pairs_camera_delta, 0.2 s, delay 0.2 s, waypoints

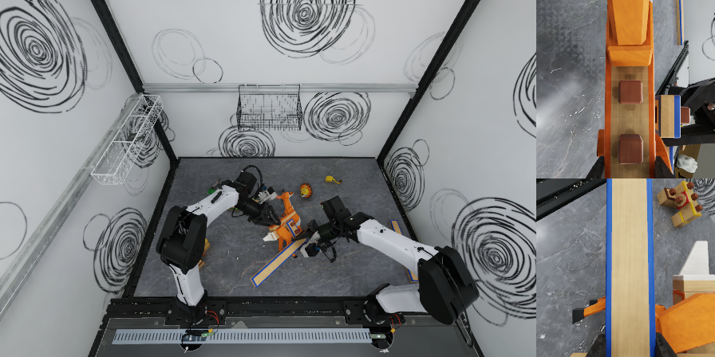R 108 233 791, -80 45 40, -49 -87 0, 31. L 27 168 830, 78 55 29, 51 -30 -80, 32. Camera 886, 1 -64 -77

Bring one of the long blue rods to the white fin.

R: position x=+2 y=+6 z=+8 rotation rx=-2.6 ry=+1.1 rz=-0.9 grip=-12 | L: position x=+7 y=-7 z=-14 rotation rx=+0.1 ry=+0.6 rz=+0.0 grip=-14
